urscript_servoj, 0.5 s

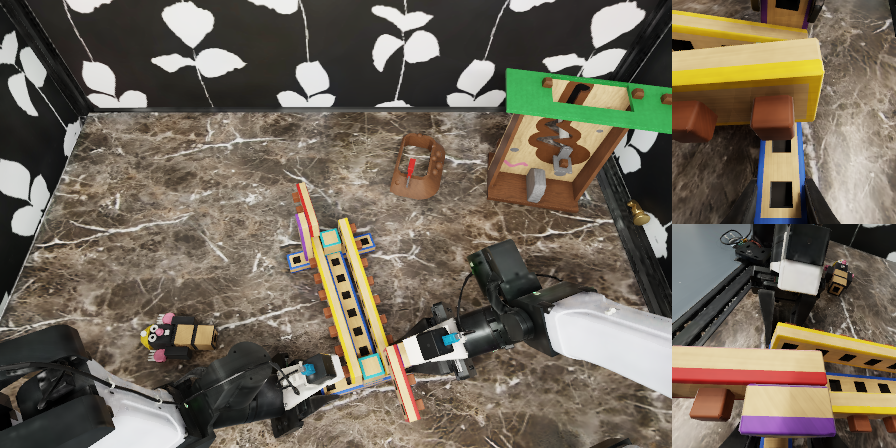R joints 21 85 32 -21 -60 -82, 168 -83 81, -18 86 -47, 95 28 15, 31. L joints -55 95 9 51 15 11, 142 24 13, 24 -79 -56, -96 -28 -1, 31. Camera 1 5 712, 53 1 -85, 0 -100 -1
servoj([0.3667, 1.4750, 0.5562, -0.3700, -1.0517, -1.4266]) # right
rq_move(170) # right
servoj([-0.9544, 1.6535, 0.1498, 0.8922, 0.2621, 0.1993]) # left
rq_move(169) # left

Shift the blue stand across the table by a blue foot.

servoj([0.3889, 1.4282, 0.5345, -0.3556, -1.0867, -1.3795]) # right
rq_move(255) # right
servoj([-0.9596, 1.6392, 0.1663, 0.9238, 0.2819, 0.2017]) # left
rq_move(255) # left
